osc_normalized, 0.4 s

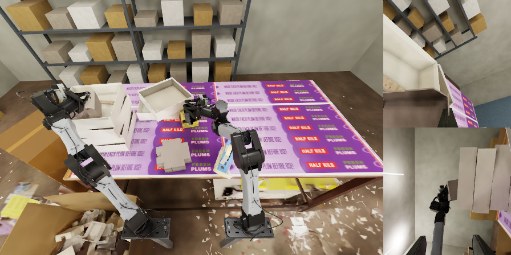R 510 45 296, 28 95 16, 5 16 -99, 49. L 511 525 380, 94 -33 -10, -9 -50 86, 1. Camera -125 6 860, 65 2 -76, 0 -100 -2

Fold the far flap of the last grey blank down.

[0.000, 0.000, 0.000, 0.000, 0.000, 0.000, -0.09, 0.002, 0.001, 0.002, 0.000, 0.000, 0.000, 1.00]
